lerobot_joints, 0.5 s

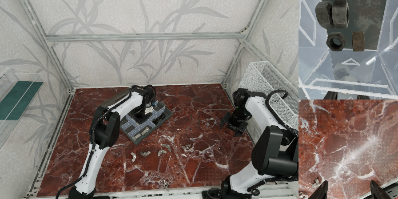R joints -15 91 75 -74 0 30, 266 -373 123, -1 1 -100, -70 -72 0, 59. L joints -32 137 119 -72 -7 18, 405 77 34, 6 10 -99, -76 -64 -11, 24. Camera -120 36 816, 67 -3 -74, -5 -100 0
{"right_j1.pos": -14.6, "right_j2.pos": 91.2, "right_j3.pos": 74.6, "right_j4.pos": -74.1, "right_j5.pos": -0.4, "right_j6.pos": 29.9, "right_grip.pos": 63, "left_j1.pos": -32.4, "left_j2.pos": 136.9, "left_j3.pos": 119.3, "left_j4.pos": -71.8, "left_j5.pos": -6.7, "left_j6.pos": 17.9, "left_grip.pos": 26}

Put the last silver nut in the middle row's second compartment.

{"right_j1.pos": -14.6, "right_j2.pos": 91.2, "right_j3.pos": 74.6, "right_j4.pos": -74.1, "right_j5.pos": -0.4, "right_j6.pos": 29.9, "right_grip.pos": 65, "left_j1.pos": -32.4, "left_j2.pos": 136.3, "left_j3.pos": 119.0, "left_j4.pos": -70.9, "left_j5.pos": -6.5, "left_j6.pos": 18.4, "left_grip.pos": 0}
